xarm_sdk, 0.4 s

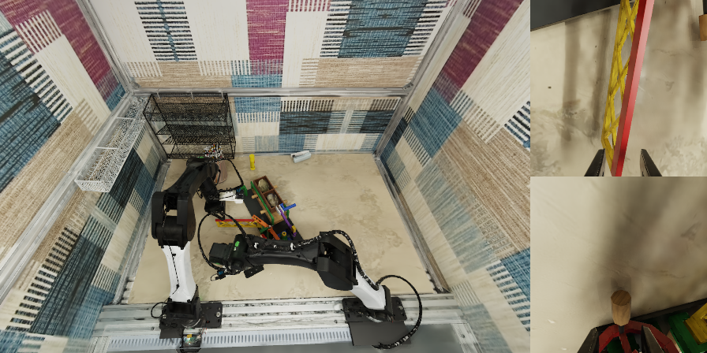R 168 100 59, 33 -11 -94, 87 41 26, 33. L 331 221 97, -30 -27 -92, -94 -8 33, 27. Camera -111 61 889, 62 -2 -78, -3 -100 0
right.set_servo_cartesian([167.8, 100.0, 59.1, 164.6, 13.6, 111.5])
right.set_gripper_position(297)
left.set_servo_cartesian([331.0, 221.0, 96.9, 160.2, -13.1, -80.5])
left.set_gripper_position(244)

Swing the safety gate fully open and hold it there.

right.set_servo_cartesian([179.0, 99.8, 33.2, 163.8, 13.0, 111.8])
right.set_gripper_position(310)
left.set_servo_cartesian([321.0, 214.6, 76.6, 160.9, -13.5, -79.1])
left.set_gripper_position(250)
